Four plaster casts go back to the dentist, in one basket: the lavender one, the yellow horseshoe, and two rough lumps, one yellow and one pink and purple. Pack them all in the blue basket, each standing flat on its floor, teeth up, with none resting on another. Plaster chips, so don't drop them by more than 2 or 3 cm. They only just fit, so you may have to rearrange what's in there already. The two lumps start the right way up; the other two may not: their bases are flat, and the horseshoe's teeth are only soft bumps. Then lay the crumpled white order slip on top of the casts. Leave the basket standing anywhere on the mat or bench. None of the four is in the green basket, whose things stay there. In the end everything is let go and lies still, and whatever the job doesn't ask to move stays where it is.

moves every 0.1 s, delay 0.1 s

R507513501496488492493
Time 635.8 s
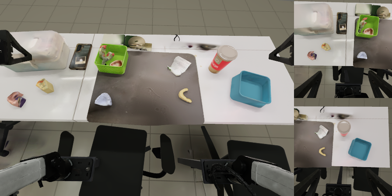C567 R590561304497587550600502503094 L413563303500590544600499501094

R515526502492475484493
R524544502486462477483
R533555503483454474486
R537559502482450476480
R538559501481447478486
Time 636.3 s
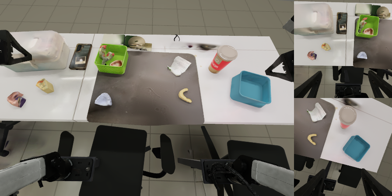C567 R596575303498594534593488536072 L413563303500590544600499501094

R538558500481445483479
R537558499480444487486
R534556498481448492481
R531554497482452496488
R522546497487467499491
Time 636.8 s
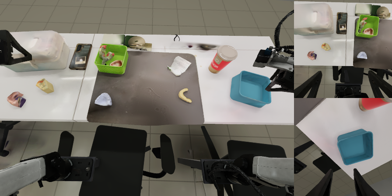C567 R610598303500600509553493585041 L413563303500590544600499501094

R516538496492479500500
R506530491495490501500
R499524487496496501500
R498517488497498501500
R499509491
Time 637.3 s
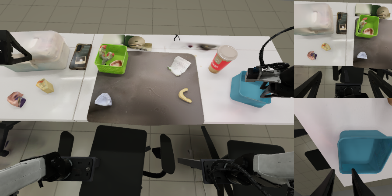C567 R614612302499600500534501594035 L413563303500590544600499501094

R500501495
R500499495
R499499493
R499499493
R499499493
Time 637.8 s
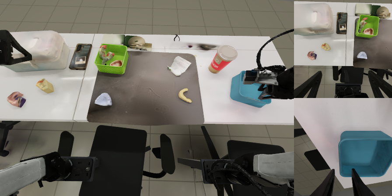C567 R615614301499600500533501594035 L413563303500590544600499501094

R499498495
R498498495
R498497496
R498497496
R498499496
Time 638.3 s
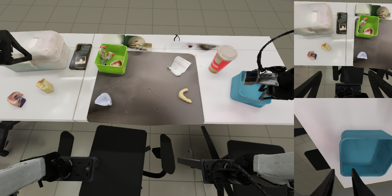C567 R615613301499600500533500594035 L413563303500590544600499501094

R498500497
R499500498
hold
hold
hold
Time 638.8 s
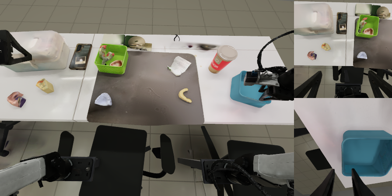C567 R614613300499600499533502594035 L413563303500590544600499501094

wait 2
R505507501501501499500
R510514502502502499500
R510520502502502499500
R509523507503501498500
R507524511504500498500
R506525512504500498500
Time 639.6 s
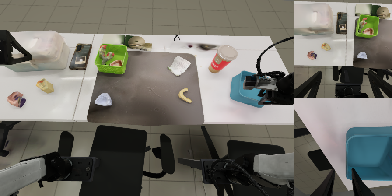C567 R615618297498600497535504594035 L413563303500590544600499501094

R505527511503500498500
R504528509
R504523508501500499500
R503517507500500500500
R504512509501500500491
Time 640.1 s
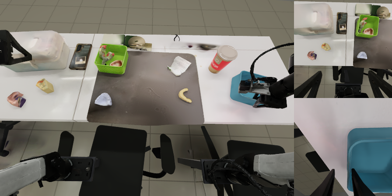C567 R615624296498600497535503594035 L413563303500590544600499501094

R504510509501500499491
R504509509501500499482
R504510508501500499483
R503510508501500500486
R503508507501500500490
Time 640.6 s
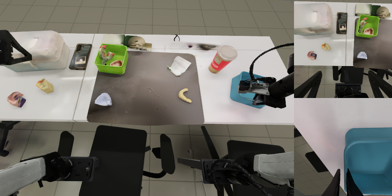C567 R615625297498600497535503594010 L413563303500590544600499501094

R502504505501500500493
R501501503
R501501503
R501501503
R501501503
R500501503
R501501503
R500501503
R500501503
R500501503
R500501503
R500501503
R497483498
R493465494500501500499
R478459483499502501499
R464456470499504501499
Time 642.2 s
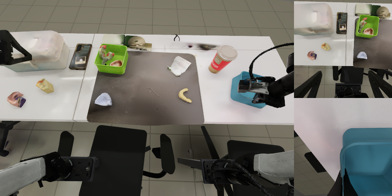C567 R616623297498600497536503593002 L413563303500590544600499501094

R451459467500503500499
R443468466
R435480473497498502499
R432487480497494501499
R429492485498492501499
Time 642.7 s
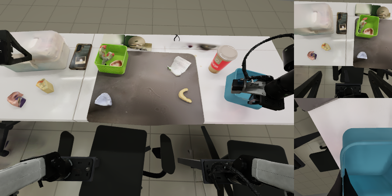C567 R597612292500600500530500595002 L413563303500590544600499501094

R429493487499492501499
R431493492499493501499
R431493496500492501499
R431493497500492501499
R430493499500491501499
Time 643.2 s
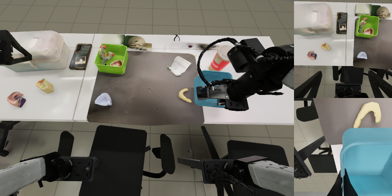C567 R567612290500600499508501600002 L413563303500590544600499501094

R430492500501491501499
R429492500501491501499
R430492499500490501499
R432492499500489501499
R433492498499489500499
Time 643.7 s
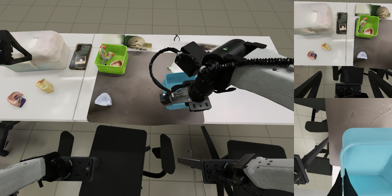C567 R534612290500600499484501599002 L413563303500590544600499501094

R433492496499488500499
R434494497500488501499
R437497497500488501499
R455508497500493501499
R471519498500497501499
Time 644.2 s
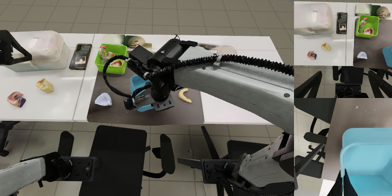C567 R507614291499600500465499594002 L413563303500590544600499501094

R491524495499500499499
R498526496498501499499
R500519497
R498511499
R495503500
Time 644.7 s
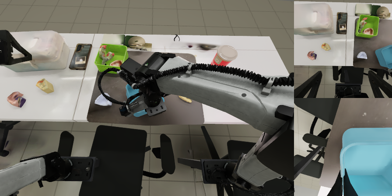C567 R506622289502600497464503593002 L413563303500590544600499501094

R496500499
R497500499
R498500499
R498500498
R499500498
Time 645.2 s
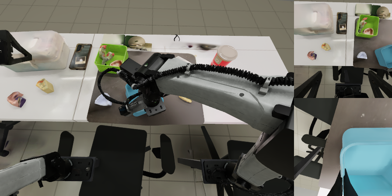C567 R506622289501600498464502593002 L413563303500590544600499501094

R499500498
hold
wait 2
R498502500
R498505500501500501499
R498508500
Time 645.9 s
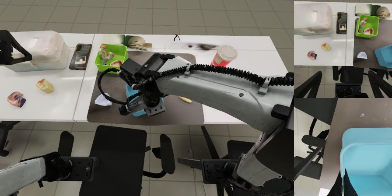C567 R506623289501600498465502594002 L413563303500590544600499501094

R499509500
R498507500
R498507500
R499506499
R501504498
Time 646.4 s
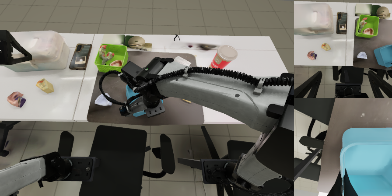C567 R505625290500600499466501594002 L413563303500590544600499501094

R501504498
R501504498
R501504498
R501504498
R501504498
R501504497
R501504497499499499518
R501504497499499499518
R501503498499499499513
hold
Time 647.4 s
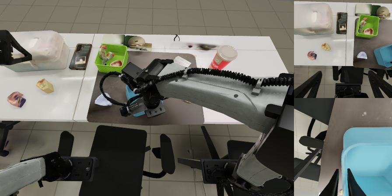C567 R506626289500600499466501594018 L413563303500590544600499501094

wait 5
R499498500
R499498500
R499498500
R499498500
R499498501
R499498501
hold
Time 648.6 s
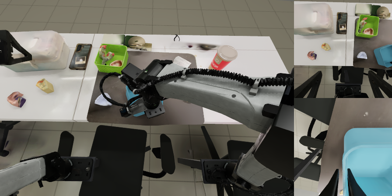C567 R505627289500600499466501594018 L413563303500590544600499501094

hold
hold
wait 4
R504479497499501499518
R507458495498501498518
R508449498499508500511
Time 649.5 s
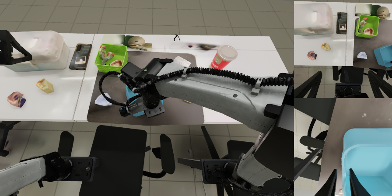C567 R505624289500600498465502594031 L413563303500590544600499501094

R511449500500514502500
R518466501499532502506
R521477504498547504506
R524485510498557505509
R527491512498560505506
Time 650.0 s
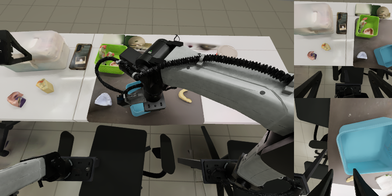C567 R507613291498600497490503599043 L413563303500590544600499501094

R528495511497561504508
R526496511498560505506
R523496513499560505509
R523496515500560505506
R521495516500560506509
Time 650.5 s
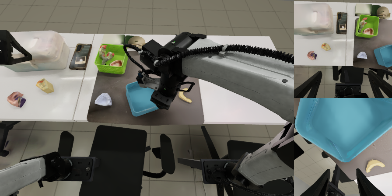C567 R519615295496600492562509578057 L413563303500590544600499501094

R522496516500561505506
R522496516500561505509
R522496517500560505506
R522498517499560504508
R522499517499560504506
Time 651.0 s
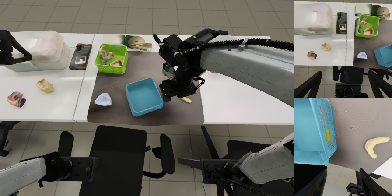C567 R527616299491599492596511525069 L413563303500590544600499501094

R522500517498560503509
R523501516498560503506
R523500516497560503508
R524500516497560502506
R524498516497558502509
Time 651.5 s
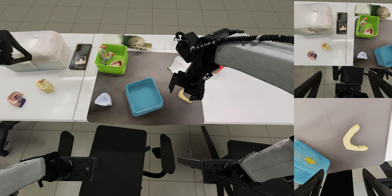C567 R538620305486599491586508449083 L413563303500590544600499501094

R524498515497556502506
R522498513498548502506
R520498511499540502500
R514496508502527501500
R510495505503518501500
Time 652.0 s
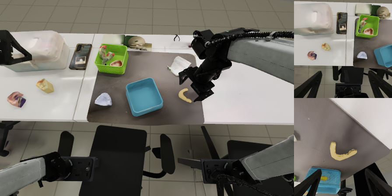C567 R546621309482598493551503414091 L413563303500590544600499501094

R506494504504511501500
R505494503504507501500
R505494503505505501500
R505494503505505501500
R505494503505505500500
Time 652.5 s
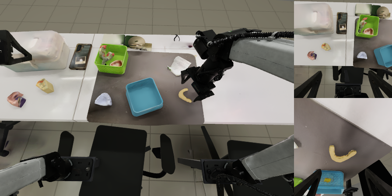C567 R546622309482598493543502410091 L413563303500590544600499501094

R505493503505504500500
R504494503504503500500
R503497503503502500500
R503500501
R502502500
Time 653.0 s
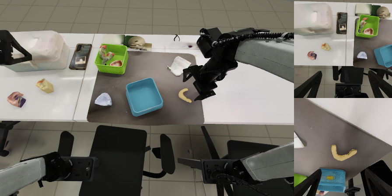C567 R547620310480598498540506408091 L413563303500590544600499501094

hold
hold
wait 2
R501514505501502500500
R502529509502503500500
R501536507501503500500
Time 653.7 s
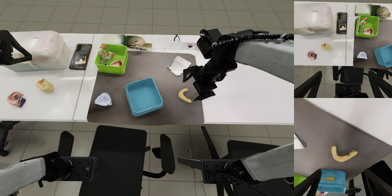C567 R547621310480598499539507408091 L413563303500590544600499501094

R499538506
R497534504
R497532502
R498523499498499499500
R498517498497499499500
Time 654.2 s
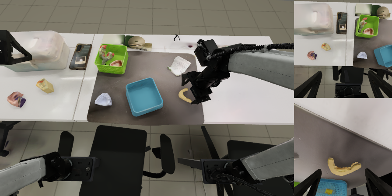C567 R548631311479598501536509407091 L413563303500590544600499501094

R499513497497499499495
R499513497496499499495
R499513496496499498491
R499513496496499498491
R499513496496499498491
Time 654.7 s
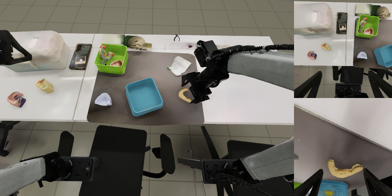C567 R548631311479598502536509407082 L413563303500590544600499501094

R500510497497499499491
R500505499499499499491
R500502500500499500491
R500501500500500500491
R500501500500499500495
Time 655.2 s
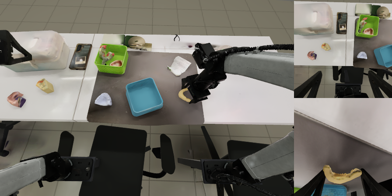C567 R548634310480598499537506407072 L413563303500590544600499501094

R500501500500499500495
R500501500500500500495
R500501500500500500506
hold
hold
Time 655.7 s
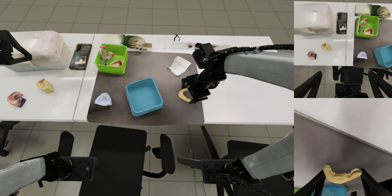C567 R548634310480598499537506407072 L413563303500590544600499501094

R494483504503499503500 L518497506511506494500
R488465507505499505500 L535495511522512488500
R476451507516498518500 L560496506532521479488
R465439506527496531500 L577488501541528474488
R458425497536492541500 L586486496543533471484
R453418493540489547500 L588485494542536469491
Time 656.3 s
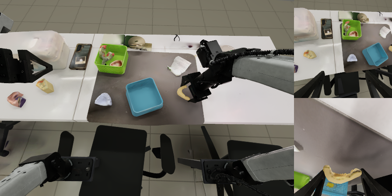C567 R543624308464592514536527411072 L432572300530574561595480477078

R450416493543484548500 L587484493540539469487
R450414492546480548500 L585483491539542469491
R452414489549476546500 L585481487538545470486
R453412485552472544500 L583479484538547471491
R455418480553469541500 L581480477537549472487
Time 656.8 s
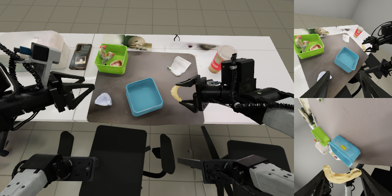C567 R531608302425556536525573436072 L460581295574539554566466434059

R457423474554466539500 L579482471537550473491
R461435470550465534500 L576495471530550477488
R464447468547465530500 L575507469524550480493
R471463473536471522500 L562511472517541485494
R477474477526477516500 L548514477510532489500
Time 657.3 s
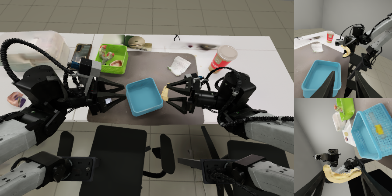C567 R517598296404514524508596475072 L486588291598512516519468407041

R486474483521484511500 L526499481510520491500
R494472487517490509500 L508481490512509492500
R497473491514493507500 L502476493512505493500
R498478492511494506500 L501482495508504495500
R498482493508495504500 L501485495506504496500
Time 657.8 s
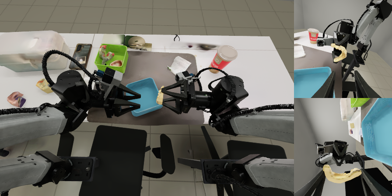C567 R513596293401503512502599489072 L496593287600506497499470405039

R498484493507495504500 L501487496506503496500
R499486495506496503500 L501489497505502497500
R499488497506497503500 L501491498503501498500
R499491499504499502500 L501494499
R499493500 L501496500
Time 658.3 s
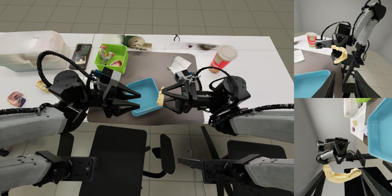C567 R513593291400500508499600494072 L496591286600504495496474403039

R500495501 L501497500
R500496502
R500496502
R500497502
R500498502
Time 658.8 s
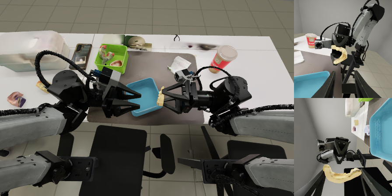C567 R512592290400499507498600495072 L496590286600503494495475403039

R500499502
R500500502
R500500502
R500501502
R500501502
hold
R500502501
R500502501
R500502500
R500502500
R500502501 L512497504503498500500
